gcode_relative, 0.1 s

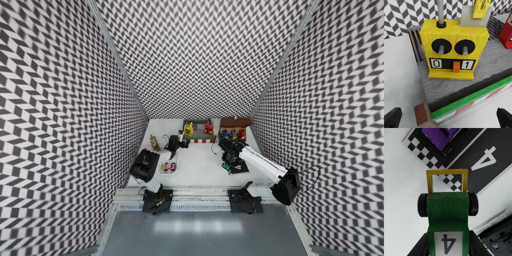R 187 -197 136, 7 -11 -99, -59 -80 4, 38. L 416 144 103, 81 -38 -44, -41 -91 2, 105. Camera -112 59 896, 63 1 -77, 0 -100 -1

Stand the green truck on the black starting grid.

T1 G91 G1 X0.5 Y-9.5 Z-3.4 A-0.1 B-0.1 C-4.2 S0.1
T2 G91 G1 X-0.2 Y0.4 Z1.2 A0.0 B-0.2 C0.1 S105.4
